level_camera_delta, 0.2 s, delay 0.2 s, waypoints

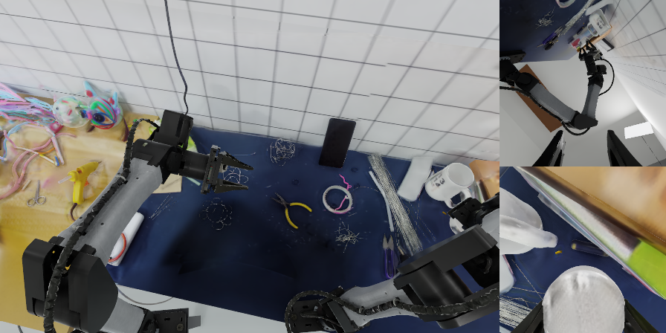R 573 719 201, 36 91 22, 54 -1 -84, 68. L -10 562 263, 96 23 -14, 25 -58 78, 42. Camera 819, 0 89 46, 100 0 0

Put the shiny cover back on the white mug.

R480419566498491505489 L500500500500499500499
